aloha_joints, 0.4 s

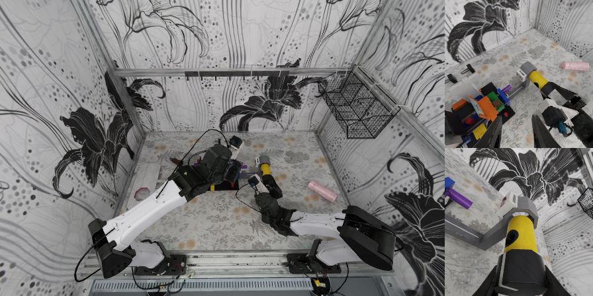R joints 54 81 25 30 62 -24, 296 -145 153, 97 -16 -19, 2 -70 71, 46. L joints -51 78 81 -37 -8 -8, 277 6 325, 65 -54 -54, -64 -77 1, 32. Camera -129 58 895, 64 0 -77, -1 -100 -1
[-0.884, 1.359, 1.419, -0.649, -0.134, -0.135, 0.33, 0.949, 1.406, 0.437, 0.529, 1.077, -0.420, 0.49]

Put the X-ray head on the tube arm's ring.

[-0.884, 1.359, 1.419, -0.649, -0.134, -0.135, 0.35, 0.871, 1.428, 0.432, 0.633, 0.964, -0.509, 0.01]
